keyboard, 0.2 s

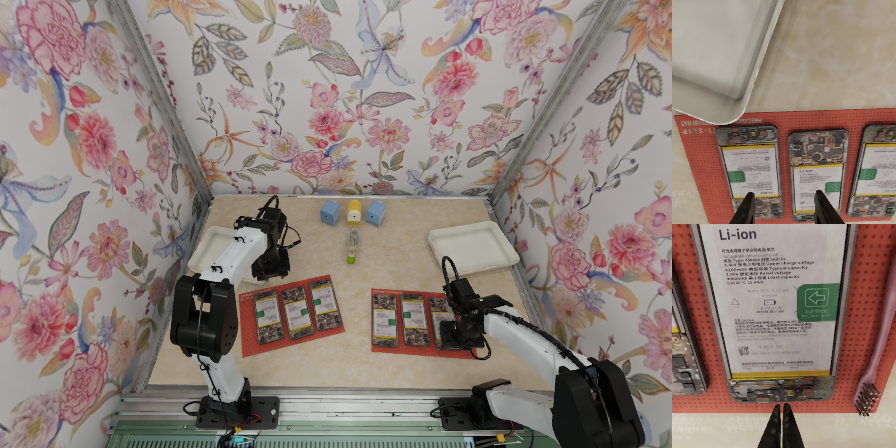R 334 879 278, 1 100 3, 100 -1 -5, 0. L -175 809 450, -1 100 6, 97 0 22, 38. Camera 913, 1 78 63, 100 -1 0

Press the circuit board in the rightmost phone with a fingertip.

R> f1 s1
